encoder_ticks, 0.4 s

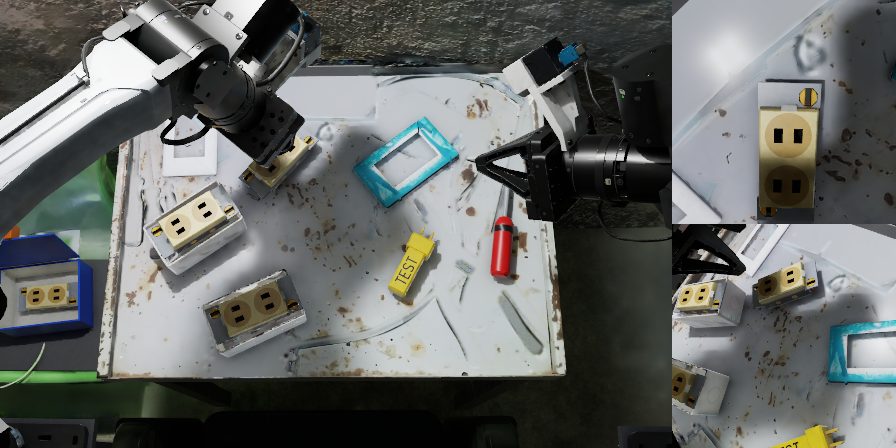R joints 31 79 55 -19 -30 11, 280 -132 844, 27 76 -58, 63 -60 -49, 0. L joints -40 120 105 -60 1 0, 356 102 767, 19 -17 -97, -65 -76 0, 60. Camera -1 -8 1504, 31 4 -95, 1 -100 -3
2405,2942,2674,1827,1701,2178,0,1598,3410,3239,1363,2056,2051,60

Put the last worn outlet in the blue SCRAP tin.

2405,2942,2674,1827,1701,2178,0,1598,3426,3210,1413,2055,2050,61
